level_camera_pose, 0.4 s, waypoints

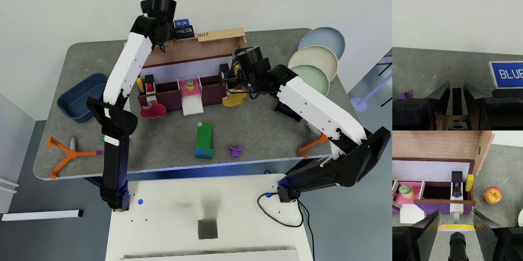R 143 581 524, -14 69 71, 98 0 19, 45. L -132 520 686, -14 59 80, 98 -1 18, 20. Camera 819, -1 88 47, 100 1 0
R536645381486569571598500519045 L467630422486559580598499518020

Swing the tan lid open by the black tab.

R535645381485569571598501519045 L467631422486558580598499518036
